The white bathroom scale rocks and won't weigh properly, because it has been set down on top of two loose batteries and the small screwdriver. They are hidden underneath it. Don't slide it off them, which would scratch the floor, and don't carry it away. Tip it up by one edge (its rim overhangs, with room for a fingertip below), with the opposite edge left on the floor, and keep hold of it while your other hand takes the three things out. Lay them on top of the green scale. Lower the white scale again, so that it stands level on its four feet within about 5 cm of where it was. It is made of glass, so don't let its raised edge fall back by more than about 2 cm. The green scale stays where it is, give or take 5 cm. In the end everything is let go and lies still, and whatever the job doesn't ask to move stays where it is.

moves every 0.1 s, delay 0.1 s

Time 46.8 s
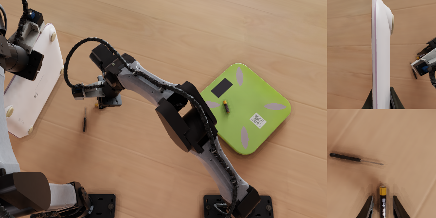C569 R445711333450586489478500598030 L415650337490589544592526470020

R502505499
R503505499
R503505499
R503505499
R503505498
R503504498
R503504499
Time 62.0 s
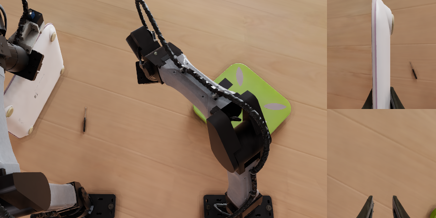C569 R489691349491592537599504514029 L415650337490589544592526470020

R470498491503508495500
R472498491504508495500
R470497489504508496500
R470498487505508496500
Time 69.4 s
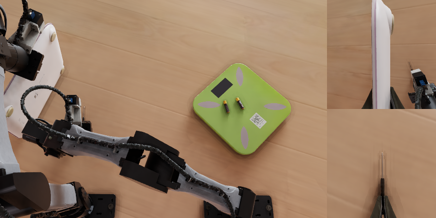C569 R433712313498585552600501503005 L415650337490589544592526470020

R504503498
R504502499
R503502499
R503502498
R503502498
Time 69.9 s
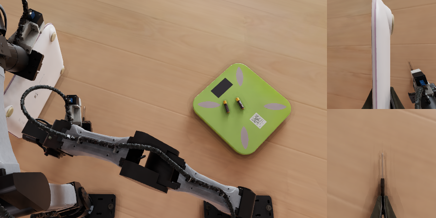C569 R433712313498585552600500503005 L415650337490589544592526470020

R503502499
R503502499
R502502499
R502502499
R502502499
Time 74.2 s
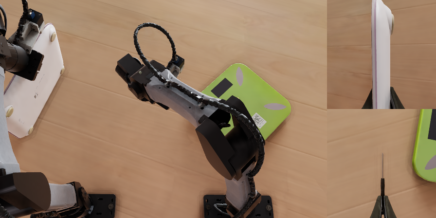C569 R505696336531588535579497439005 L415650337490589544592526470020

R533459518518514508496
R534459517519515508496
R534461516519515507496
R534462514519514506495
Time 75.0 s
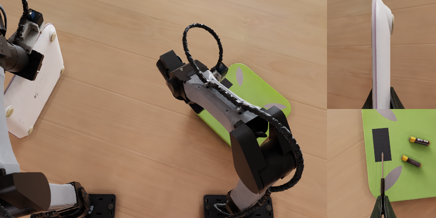C569 R532695331539589525559497419005 L415650337490589544592526470020

R535468507520515503496
R533469507520514503496
R533470506520514502496
R534472504520515501496
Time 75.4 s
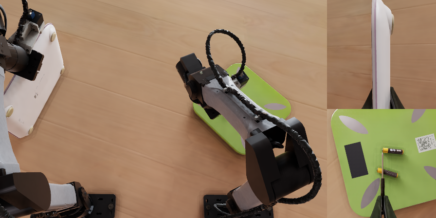C569 R544695326542589520546498411005 L415650337490589544592526470020

R531473505519514501496
R531476503518514499496
R530479502517514498496
R528482502517513498496
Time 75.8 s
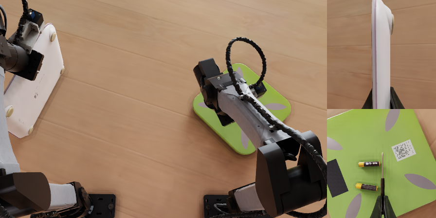C569 R554696319544589514533498406005 L415650337490589544592526470020

R522479508517510498496
R516482513516507497496
R512484517514505496496
R511487517512504496496
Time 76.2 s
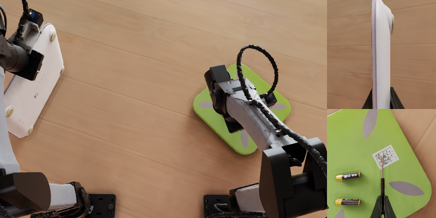C569 R560698314546589508524496403005 L415650337490589544592526470020

R511488518512503496496
R510488518512503495496
R508486519513502496496
R507486522512502496496
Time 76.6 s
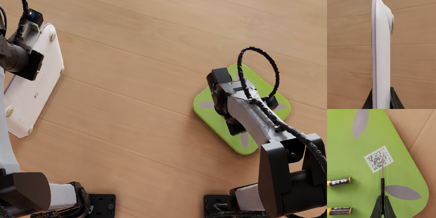C569 R562701312547588503522492403005 L415650337490589544592526470020

R506487522512501496496
R506489523511501495496
R505487524512501496496
R505484525513501496496
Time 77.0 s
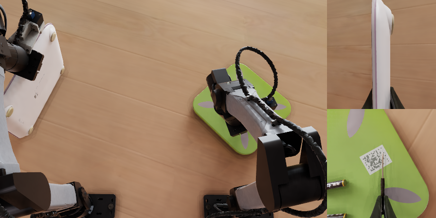C569 R562703311548588499521487403005 L415650337490589544592526470020

R504481526515501496496
R504479526516501496496
R504479526516500496496
R504479526516500496496
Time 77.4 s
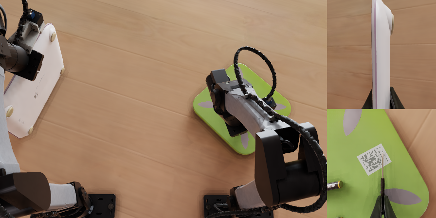C569 R563704311548588498521486403005 L415650337490589544592526470020

R503480525515500497496
R502483520512500498496
R501489512508500499496
R501496504
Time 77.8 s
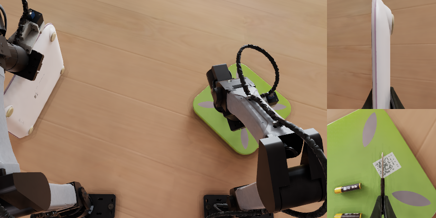C569 R563700317551586508521497402005 L415650337490589544592526470020

hold
hold
R500501498
R500501498
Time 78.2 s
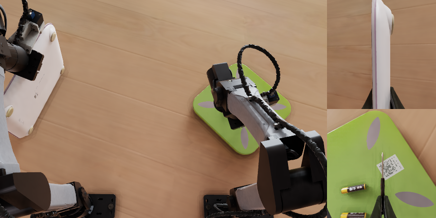C569 R564699318551585510521500402005 L415650337490589544592526470020

R500501498
R500501498
R500501498
R500501498
R500502498
R500502498
R499508498 L500500500502498503490
R499514498 L500499501503496507490
R499517499 L506501499505495510490
R499518501 L510503497505496512490
R498517502 L512504495506496513490
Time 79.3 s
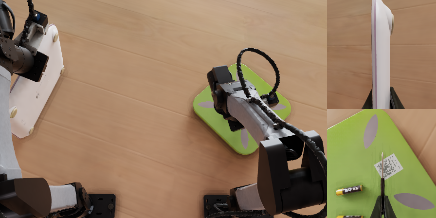C569 R564701317551585510521500402005 L418651337485588545591530471020

R499516502 L512505495506496513490
R499513501 L512506496506496514490
R499511501 L511506497506495514490
R499509500498500500526 L510507498506495513490
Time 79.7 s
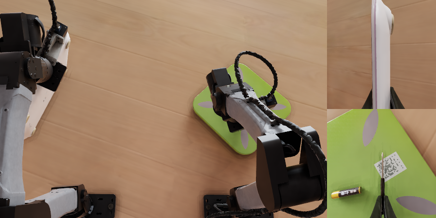C569 R564704317551585511521500402005 L426653333477585548587540471020

R499508500498500500526 L509507499506495514490
R499507499498500500518 L508508499507494514490
R499506500 L508509500507494514490
R499501500500500501500 L508509500507494515490
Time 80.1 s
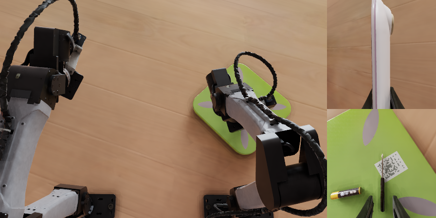C569 R564705317551585511521500402029 L432656331470580551582549471020

R499495501503500501500 L507510500508494515490
R498485502507500502500 L508511500508494515490
R498477502511500503500 L507511500508494515490
R498471502513498504500 L508512501509494515490
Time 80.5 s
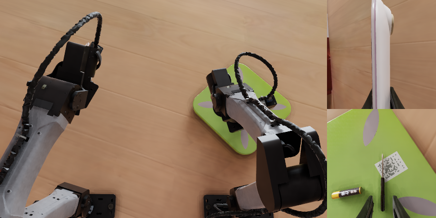C569 R564703318550585513521503402029 L438660329462575554577558473020

R498470500512497504500 L508514501509494516490
R497471498506491504500 L509516501510493517490
R495471495501486505500 L509517502510493517490
R496470497496481504500 L510520502511493518490
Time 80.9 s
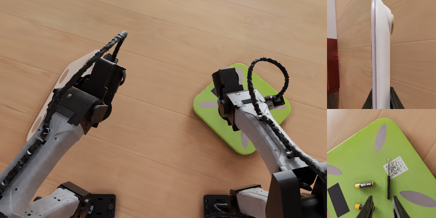C569 R563693318547584527524517404029 L444665326455568557570567475020

R496467502494478504500 L511522502512492519490
R496466507492476504510 L511525501511493520490
R495468508491474503510 L511527501511494520490
R495471506490473503514 L509526500510495520490
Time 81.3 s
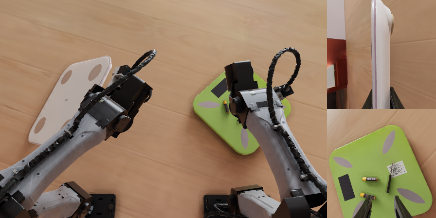C569 R564684319539587530539514409036 L450672325446559560560577479020

R495472504490472503509 L507526499509496519490
R495471503491472503514 L505525498509497519490
R494471503492471502510 L503525496508497519490
R494471502493471502514 L501525495507498518490
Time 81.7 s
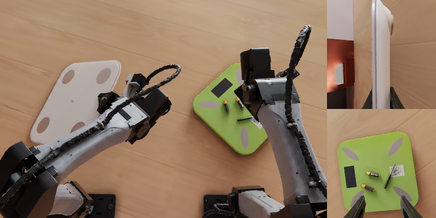C569 R565675321531590530559507419054 L456678325439549563551585483020

R494471502494471502509 L500524494507498518490
R495471501495471502514 L498523493506498517490
R494471501495470502510 L497523493506498517490
R494471500496470502514 L497524494504498516490
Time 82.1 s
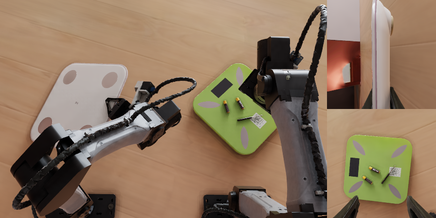C569 R566666321523592532577503436072 L460684324435539565541590487020

R493471500497470501509 L497525495503498515490
R493471498499470501514 L499529495499500513514
R492470498500470501509 L500533495495501512500
R492469497501470501505 L498531494492502511513
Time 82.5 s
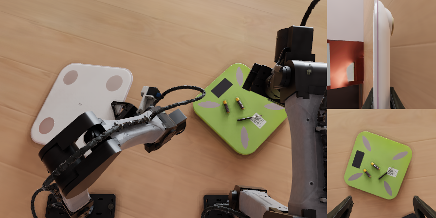C569 R567657321515593534590501457090 L463692324433536565540591490027

R491469497502470500500 L491516495490506519500
R491471497503472500500 L486502495491507523515
R492474497503475500500 L481496494491508527514
R492478498503478500500 L477494492491507529507
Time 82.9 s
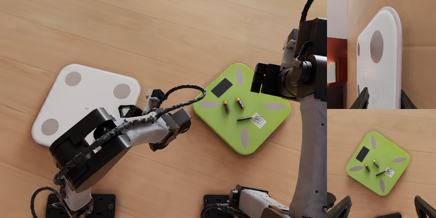C569 R567648319509592538598499479092 L468702325438549561552584486046

R493481500504484501500 L475492492492507530515
R493484502504488501500 L475492492492507530515
R495485503505491501500 L475492492492507530508
R496485504505493501500 L475492492492507530500
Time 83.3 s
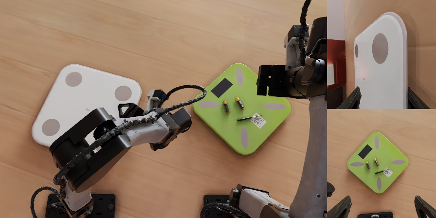C569 R568644318506591540600498492092 L469703325439551561552584483064

R496486505505495502500 L475492492492506529500
R495488505505496502500 L476493493491506529515
R494491505504496503500 L477494493491506528514
R494493505503496503500 L475496491489505528521
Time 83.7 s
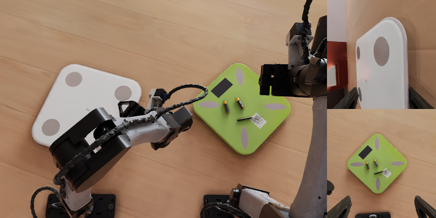C569 R568642318505591542600497494092 L470701326440549563551584483075

R494493505504497503500 L470502487487504528515
R494493505504497502500 L469503485487504527508
R495492505504497502500 L470504484487504527500
R496493505504498502500 L470504484487503526500
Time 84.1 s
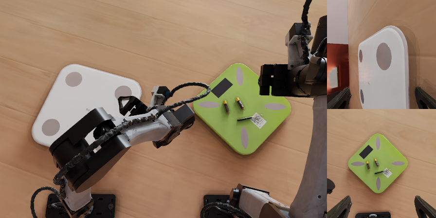C569 R568642318504591542600498495092 L471700328440548564550585482093

R497494504503498501500 L469504483488503526500
R498497503 L469505483488503526500
R500498502 L470505483488503525500
R500499502 L473505485488502522500
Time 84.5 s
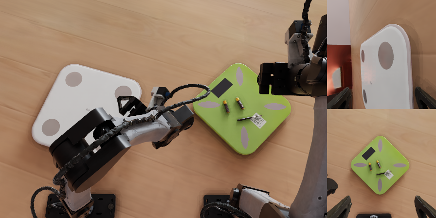C569 R567640319502590544600499497092 L470700327439545565545587481093

L480504488490501517500
L486500491493500512500
L490499493495500508500
L493498495496500505500
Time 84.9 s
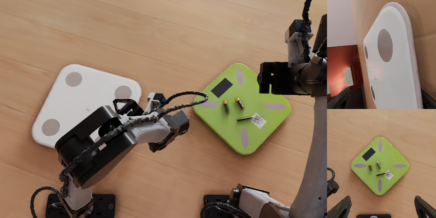C569 R567640319502590544600499497092 L465701325434541563532591475093

L494498495497500504500
L494498495497500504500
L494498496497500504500
L495498496497500503500
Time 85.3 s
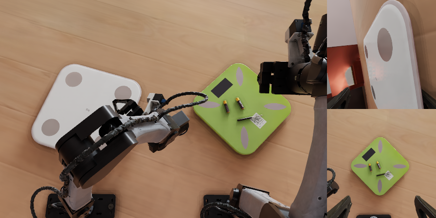C569 R567640319502589545600499497092 L465701325433541562532591474093

L497498498498500502500
L499497499
L500497501
L500497501
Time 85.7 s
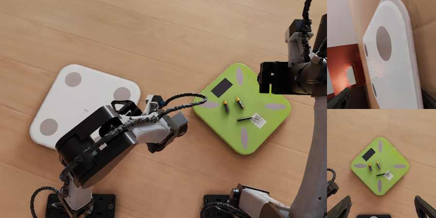C569 R567640319502589545600499497092 L464702323432541561530591471093

L500497501
L500497501
L500497501
L501497501
L501498501
L501498501
L501498501
L502496498501499501500
L504495494500498501500
L510494492
L518494494
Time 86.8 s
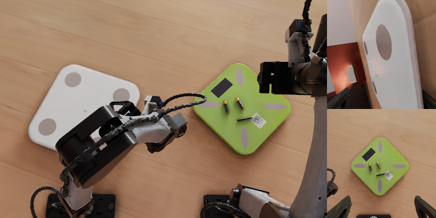C569 R567640319502589545600499497092 L463701322430542559529591470094

L527495494
L531494494503501501500
L536491493503504501500
L538490492502506501500
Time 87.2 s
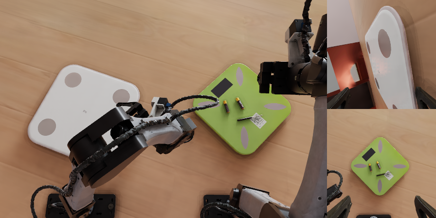C569 R567640319502589545600499497092 L469697320430539559525592469094

L528497492501504498500
L522492494500503496500
L519486495500502494500
L522481497502502490500
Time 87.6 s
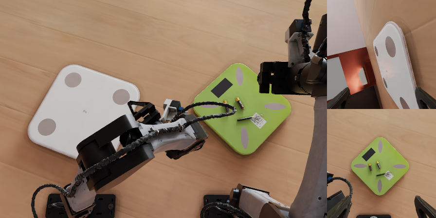C569 R567640319502589545600499497092 L477691319433535565516593467094

L524478498504503486500
L520488498504502487500
L515499498502500489500
L513508499501499491500
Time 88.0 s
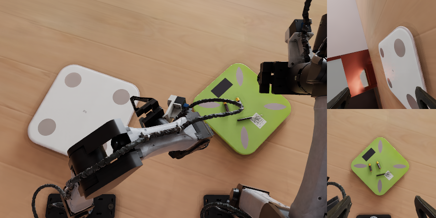C569 R567640319502589545600499497092 L480682319436536568518593468094

L513511499501499491500
L513511499501498490500
L514512499502498490500
L512512499501498490500
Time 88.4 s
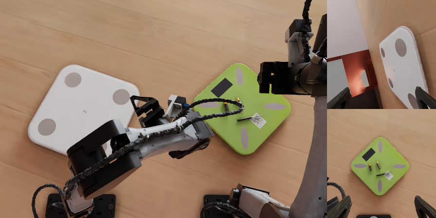C569 R567640319502589545600499497092 L480681319436536568518593468094

L510513499501498491500
L506512499500498493500
L504509500500499496500
L502506500
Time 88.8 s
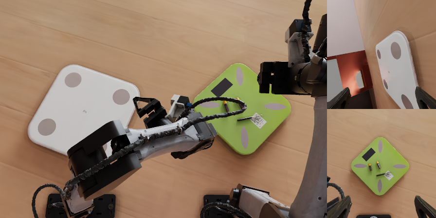C569 R567640319502589545600499497092 L482683318438540568525592469094

L501503500
hold
hold
hold
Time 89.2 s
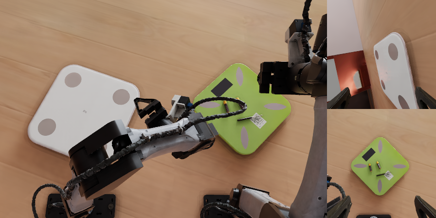C569 R567640319502589545600499497092 L483684318439541568527591469094

hold
hold
hold
hold
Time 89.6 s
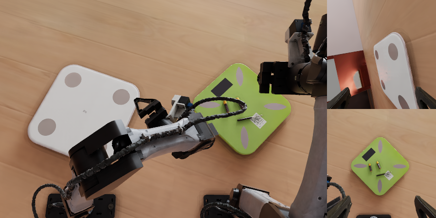C569 R567640319502589545600499497092 L483684318439541568527591469094

hold
hold
hold
hold
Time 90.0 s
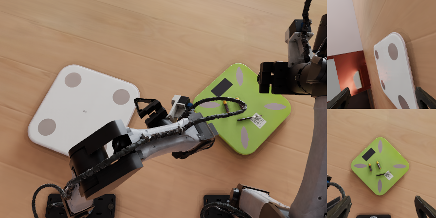C569 R567640319502590545600499497092 L483684318439541568527591469094

hold
hold
hold
hold
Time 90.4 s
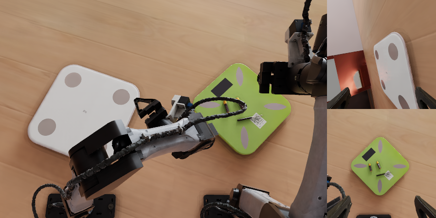C569 R567640319502590545600499497092 L483684318439541568526591469094

done
